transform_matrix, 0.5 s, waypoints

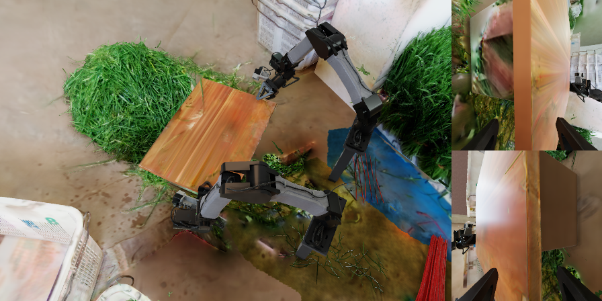R 454 -262 281, 41 78 -48, 6 -55 -83, 69. L 423 272 290, 46 -75 -47, 4 -52 85, 69. Camera 102 691 1365, 27 -48 -83, -87 -49 0
right matrix: 0.911 0.058 0.408 0.454 -0.312 -0.548 0.776 -0.262 0.268 -0.835 -0.481 0.281; gripper: 0.069
left matrix: 0.888 0.035 0.459 0.423 0.409 -0.518 -0.751 0.272 0.211 0.854 -0.475 0.290; gripper: 0.069

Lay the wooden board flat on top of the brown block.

right matrix: 0.912 0.062 0.404 0.414 -0.306 -0.553 0.775 -0.300 0.272 -0.831 -0.486 0.306; gripper: 0.081
left matrix: 0.887 0.022 0.462 0.382 0.410 -0.501 -0.762 0.308 0.215 0.865 -0.453 0.317; gripper: 0.080
